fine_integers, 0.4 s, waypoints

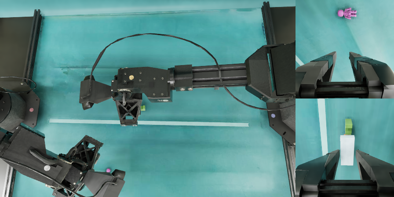R 18 66 64, 0 3 -100, 100 2 0, 20. L -161 182 79, 0 1 -100, -90 44 0, 17. Camera -137 11 692, 27 1 -96, 0 -100 -1
1804,6594,6371,-21928,-22268,-348,1956,-16099,18225,7865,-16633,26537,129,1673

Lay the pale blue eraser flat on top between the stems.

2009,6348,4192,-22140,-22290,-99,1332,-16100,18216,7861,-16631,26552,129,1784
